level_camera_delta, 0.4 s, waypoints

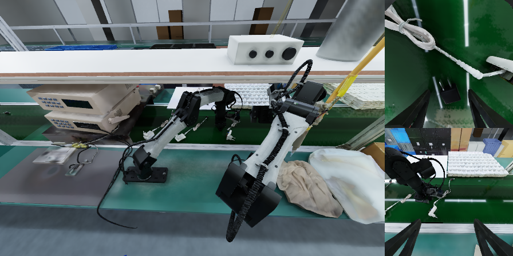R 303 324 431, 3 53 85, 100 0 -4, 94. L 180 554 600, 12 99 -3, -18 0 -98, 69. Camera 559, -1 69 73, 100 2 0

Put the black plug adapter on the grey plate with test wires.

R500500500 L500501499499500500446
